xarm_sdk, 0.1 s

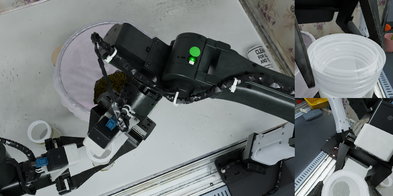R 119 55 335, -38 77 -51, 84 51 15, 50. L 120 70 277, 0 -98 -20, -100 1 -5, 49. Camera 13 9 835, 31 -12 -94, -35 -94 0
right.set_servo_cartesian([119.1, 54.7, 334.9, 163.2, -58.0, 135.6])
right.set_gripper_position(457)
left.set_servo_cartesian([120.4, 69.8, 276.9, -165.2, -78.0, -104.8])
left.set_gripper_position(446)

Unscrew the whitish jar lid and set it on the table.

right.set_servo_cartesian([118.4, 53.1, 329.9, 168.7, -57.8, 134.7])
right.set_gripper_position(82)
left.set_servo_cartesian([117.5, 69.7, 278.9, -165.3, -78.2, -105.4])
left.set_gripper_position(66)
